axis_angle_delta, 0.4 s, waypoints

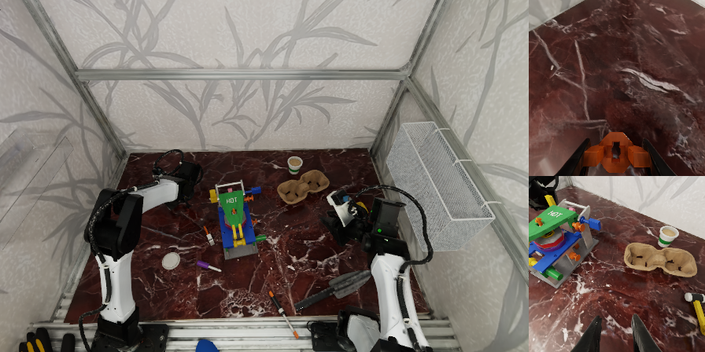R 282 -259 200, 67 55 -50, 64 -77 1, 30. L 468 285 51, 43 54 -72, 77 -64 -2, 47. Camera -121 -72 892, 63 0 -78, -1 -100 0

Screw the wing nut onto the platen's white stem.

right position: 0.0 0.0 0.0; gripper: 3.0
left position: -9.9 -12.0 11.6; rotation: -0.04 -0.05 -1.00 22.2; gripper: 0.1
